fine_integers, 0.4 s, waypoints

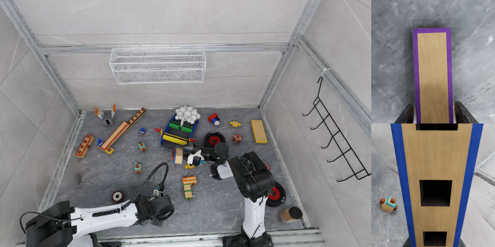R 351 -32 173, 12 99 10, 67 -15 73, 31. L 129 73 21, 20 -6 -98, -29 -96 0, 44. Camera -67 -30 912, 61 -4 -79, -5 -100 2
35126,-3228,17256,-7795,-16758,-19312,3119,12856,7263,2083,30643,-4502,3253,4409

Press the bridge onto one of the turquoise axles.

35154,-2628,18056,-9489,-14798,-17601,0,11903,8308,6083,30730,-4567,3290,4552
